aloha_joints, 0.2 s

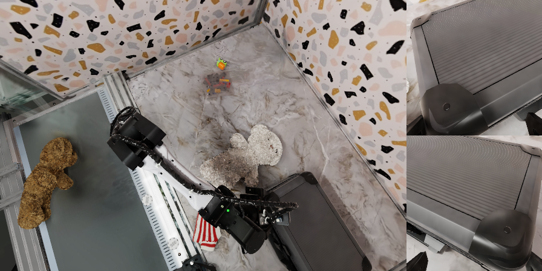R joints -48 87 48 -34 -53 -63, 292 -426 110, 72 41 -57, 45 -89 -7, 93. L joints -66 121 88 -12 -33 -25, 301 -161 112, 73 -33 -59, -44 -90 -4, 93. Camera 155 0 750, 11 22 -97, 89 -45 0
[-1.160, 2.103, 1.539, -0.215, -0.579, -0.439, 1.00, -0.830, 1.514, 0.839, -0.587, -0.933, -1.101, 1.00]

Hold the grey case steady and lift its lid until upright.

[-1.160, 2.070, 1.647, -0.246, -0.494, -0.405, 1.00, -0.755, 1.455, 0.943, -0.701, -1.008, -1.050, 1.00]
